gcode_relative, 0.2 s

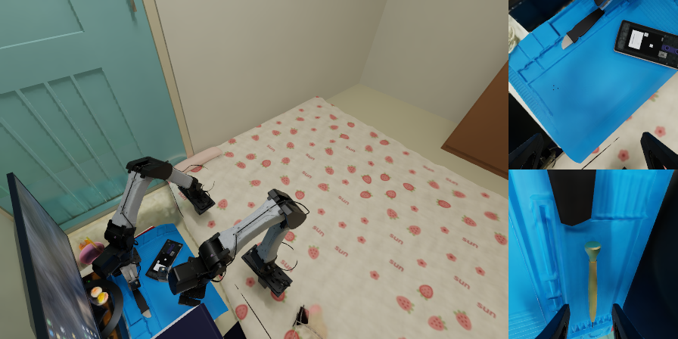R 418 -115 29, 31 -16 -94, 95 -4 32, 41. L 268 150 151, 34 -35 -87, -71 -70 0, 94. Camera 283 483 997, -46 -49 -74, -73 68 0

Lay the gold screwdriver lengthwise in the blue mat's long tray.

T1 G91 G1 X-15.9 Y-9.7 Z35.4 A-0.2 B0.1 C0.3 S83.1
T2 G91 G1 X0.0 Y0.0 Z0.0 A0.0 B0.0 C0.0 S94.6
